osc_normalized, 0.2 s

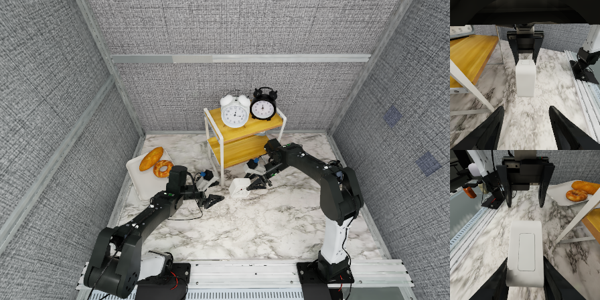R 302 -23 150, -30 82 -50, 95 29 -10, 43. L 266 95 160, 24 -91 -35, -95 -29 10, 71. Camera -120 72 880, 64 0 -77, -1 -100 0

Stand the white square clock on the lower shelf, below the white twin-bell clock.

[0.001, 0.002, 0.001, 0.000, 0.000, 0.000, 1.00, 0.021, -0.073, -0.022, -0.010, -0.003, -0.010, -0.56]
